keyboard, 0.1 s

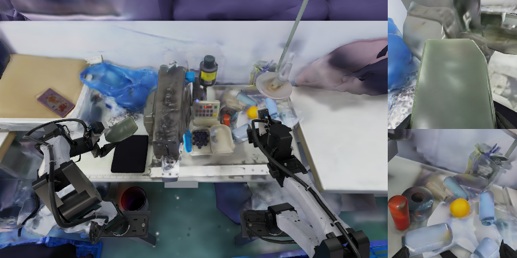R 248 720 465, -4 38 92, 96 -24 15, 78. L -318 745 429, 70 43 58, 55 20 -81, 68. Camera 930, -1 85 52, 100 1 0

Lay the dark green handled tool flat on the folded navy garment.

R> d5 f9 w1 e2 j1 x1 L> a2 f15 s1 k1 x13
